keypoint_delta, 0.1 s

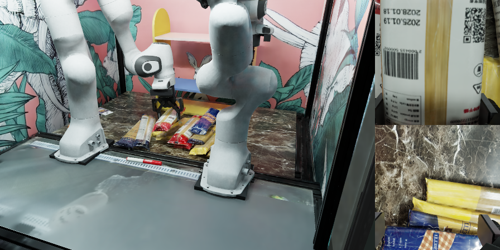R 259 294 1203, 1 100 -3, -29 -3 -96, 85. L -81 506 1202, 9 100 -2, -97 9 21, 75. Camera 598, 0 41 91, 100 0 0

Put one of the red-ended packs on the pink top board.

R485511502494500505515502500 L501471503537497492459505508
